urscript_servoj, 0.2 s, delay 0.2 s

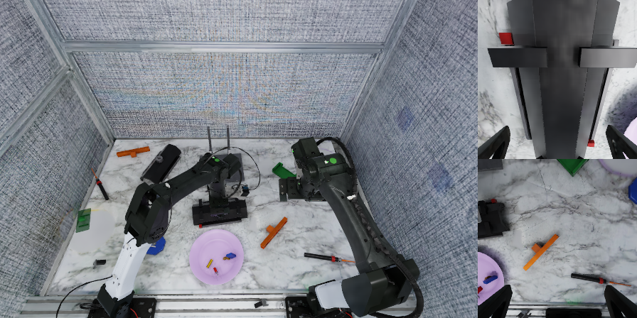R joints 15 81 87 -80 4 14, 276 -247 233, 30 0 -95, 0 -100 0, 95. L joints -40 133 115 -73 0 41, 345 17 56, 1 0 -100, -99 -16 -1, 95. Camera -126 -51 887, 65 -1 -76, -1 -100 1
servoj([0.2542, 1.4084, 1.5251, -1.3972, 0.0709, 0.2383]) # right
rq_move(0) # right
servoj([-0.6991, 2.3144, 2.0103, -1.2720, -0.0085, 0.7138]) # left
rq_move(0) # left

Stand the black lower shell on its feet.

servoj([-0.7033, 2.3242, 1.9361, -1.1946, -0.0119, 0.7083]) # left
